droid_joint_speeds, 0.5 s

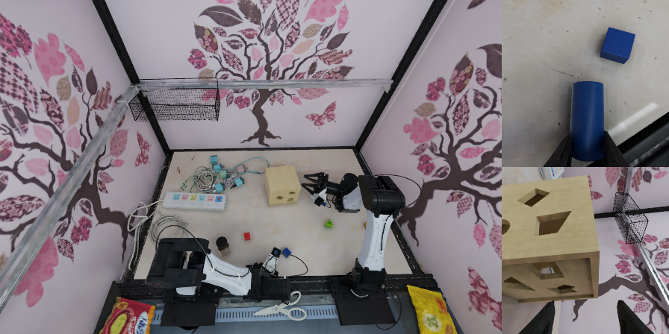R joints -5 126 48 78 -73 -84, 419 -176 120, 37 93 0, 9 -4 99, 60. L joints -94 91 35 -15 -32 -58, 67 16 22, 51 -31 -80, -52 -85 -1, 28. Camera -139 85 884, 65 -1 -76, -2 -100 -1

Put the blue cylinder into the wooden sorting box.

[0.01, 0.03, 0.06, -0.03, -0.05, -0.08, 0.37, 0.00, 0.00, 0.00, 0.00, 0.00, 0.00, 1.00]
